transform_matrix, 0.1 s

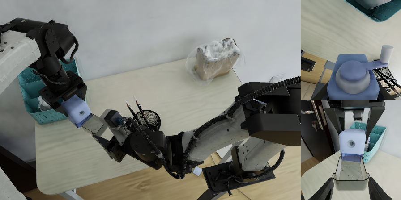R 176 66 151, 69 69 -21, 71 -71 -3, 55. L 259 138 170, -19 -11 -98, 57 -82 -1, 57. Camera -122 2 740, 52 -13 -84, -23 -97 0
right matrix: 0.173 0.706 0.687 0.176 0.126 -0.708 0.695 0.066 0.977 -0.034 -0.212 0.151; gripper: 0.055
left matrix: 0.801 0.569 -0.185 0.259 0.559 -0.822 -0.111 0.138 -0.215 -0.015 -0.976 0.170; gripper: 0.057

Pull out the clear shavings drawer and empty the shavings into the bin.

right matrix: 0.180 0.712 0.679 0.179 0.149 -0.702 0.696 0.070 0.972 -0.024 -0.233 0.146; gripper: 0.044
left matrix: 0.801 0.569 -0.186 0.259 0.559 -0.822 -0.111 0.137 -0.216 -0.015 -0.976 0.170; gripper: 0.045
